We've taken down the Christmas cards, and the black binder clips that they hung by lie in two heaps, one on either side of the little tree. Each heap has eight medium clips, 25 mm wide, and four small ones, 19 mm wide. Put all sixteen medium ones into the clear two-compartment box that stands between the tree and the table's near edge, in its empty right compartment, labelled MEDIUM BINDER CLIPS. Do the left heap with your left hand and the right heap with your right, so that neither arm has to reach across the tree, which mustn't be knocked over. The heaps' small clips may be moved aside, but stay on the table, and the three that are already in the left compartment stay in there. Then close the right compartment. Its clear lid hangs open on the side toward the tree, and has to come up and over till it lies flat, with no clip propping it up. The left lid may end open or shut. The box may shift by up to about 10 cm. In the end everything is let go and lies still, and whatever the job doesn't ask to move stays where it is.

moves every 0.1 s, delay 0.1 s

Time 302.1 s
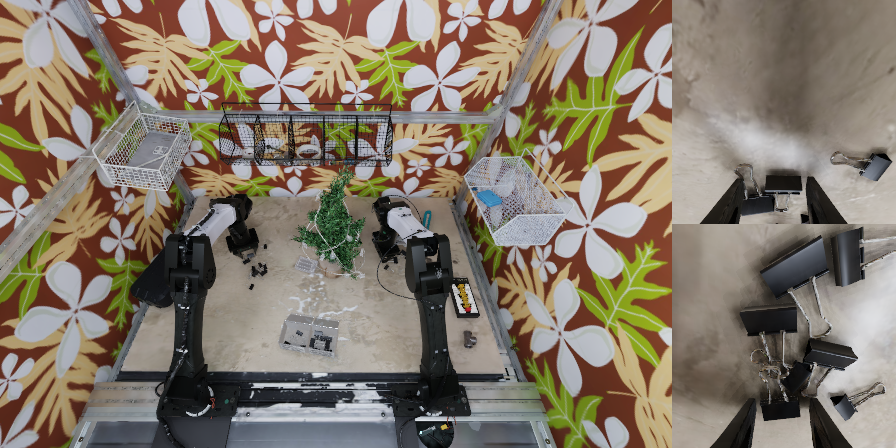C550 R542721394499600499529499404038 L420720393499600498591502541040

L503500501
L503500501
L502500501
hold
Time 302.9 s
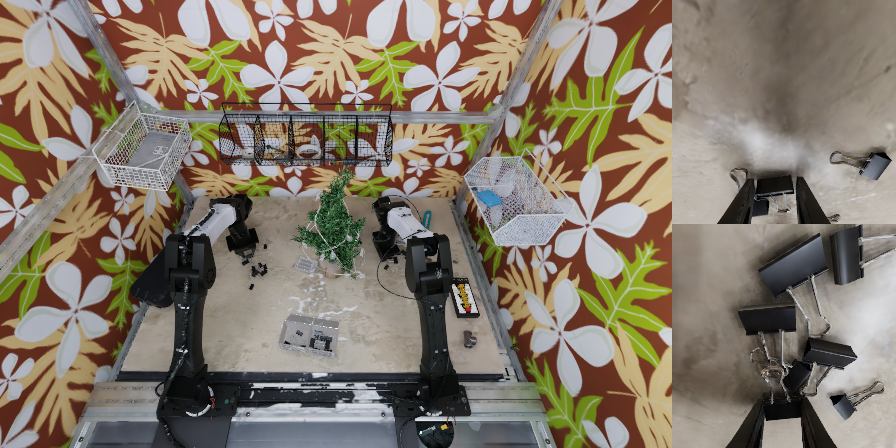C550 R542721393499600498529499404025 L420720393499600498592502539026

R500500501500500500488 L501500500500500499486
R500499501500500500488 L501500500500500499486
R501490499 L501491498
R501480497 L501481497
R502471494 L502465489501501500490
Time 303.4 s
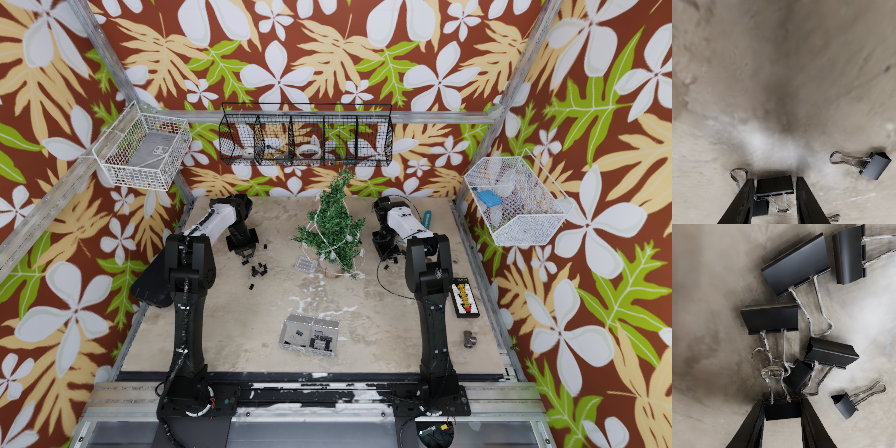C550 R542721394499600498529499404025 L420720393499600498592502539026

R502464492 L504452482502503500490
R503458491 L509454473503505500490
R503452490 L514467465502506500490
R502457492 L518483461499506500490
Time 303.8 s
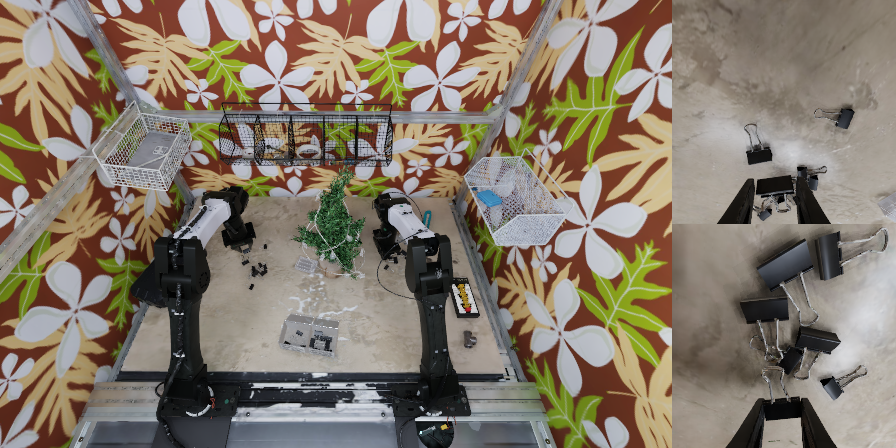C550 R542717392499600496529497404025 L421706389499600503593499536026

R502466493 L518493464500506500490
R502475495 L518496468501506500490
R502480495 L518495468503505500490
R501481497 L519493471504505500490
